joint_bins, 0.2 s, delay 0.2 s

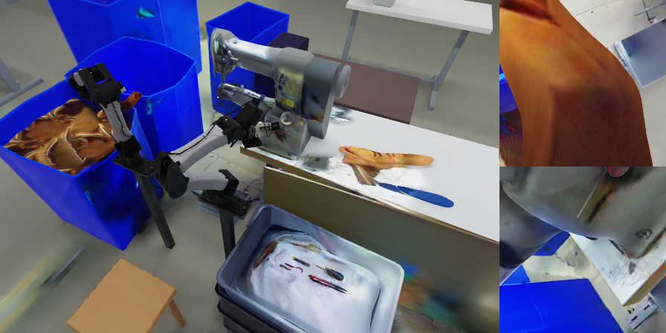R joints -23 37 45 -49 -23 46, 227 -249 209, 78 11 -62, -51 -46 -72, 79. L joints 71 88 62 -60 39 97, 181 452 113, 60 -16 -78, -41 -90 -13, 63. Camera -596 -645 1021, 59 30 -75, 45 -89 0

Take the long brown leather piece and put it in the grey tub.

141 134 133 123 139 136 221 116 120 123 125 127 125 66
